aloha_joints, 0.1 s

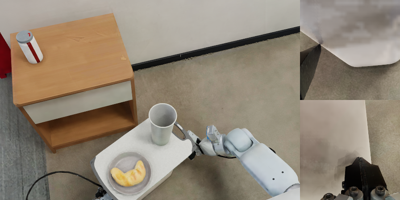R joints -52 61 8 62 13 -6 -51, 485 -152 38, 38 72 -58, 79 -58 -20, 2. L joints 67 -60 -6 -83 12 1 39, 401 81 30, 38 -64 -67, -92 -32 -21, 85. Camera 92 77 1134, 51 -18 -84, -34 -94 0
[1.162, -1.050, -0.105, -1.455, 0.216, 0.011, 0.685, 0.84, -0.909, 1.060, 0.145, 1.076, 0.231, -0.104, -0.897, 0.02]

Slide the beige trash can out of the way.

[1.121, -1.083, -0.068, -1.442, 0.236, 0.017, 0.706, 0.82, -0.942, 1.030, 0.173, 1.082, 0.256, -0.082, -0.911, 0.02]
